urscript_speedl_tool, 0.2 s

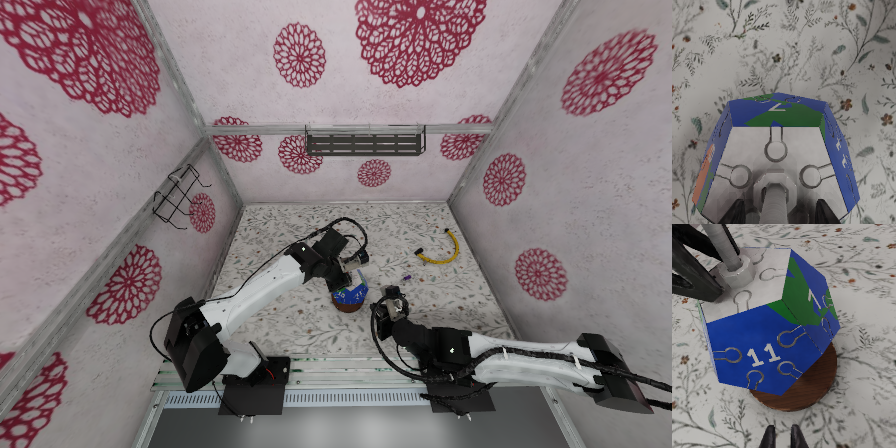R 119 665 211, -52 49 70, 85 27 45, 10. L 33 628 289, 48 86 15, 32 -2 -95, 39. Camera 799, 0 77 64, 100 0 0

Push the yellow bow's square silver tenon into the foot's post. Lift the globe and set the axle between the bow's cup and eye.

speedl(in_tool([0.000, 0.120, 0.003, -0.55, -0.29, 0.08]), a=5) # right
rq_move(214) # right
speedl(in_tool([-0.008, 0.006, -0.127, -0.01, 0.01, -0.02]), a=5) # left
rq_move(147) # left
